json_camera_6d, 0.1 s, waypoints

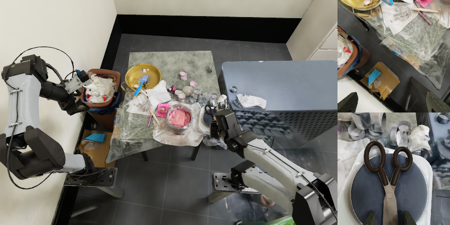R 220 52 849, -3 -22 98, 100 -5 2, 33. L -340 -45 738, 40 21 89, 59 68 -42, 84. Camera 821, 0 -52 -86
{"right": {"position": [0.220, 0.052, 0.849], "rotation": [-0.045, -0.974, -0.220, 0.999, -0.050, 0.015], "gripper": 0.033}, "left": {"position": [-0.340, -0.045, 0.738], "rotation": [0.700, -0.698, -0.149, 0.592, 0.685, -0.425], "gripper": 0.084}}

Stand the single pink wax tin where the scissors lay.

{"right": {"position": [0.217, 0.033, 0.830], "rotation": [-0.027, -0.953, -0.303, 0.998, -0.044, 0.049], "gripper": 0.037}, "left": {"position": [-0.340, -0.045, 0.738], "rotation": [0.700, -0.698, -0.151, 0.594, 0.686, -0.419], "gripper": 0.084}}
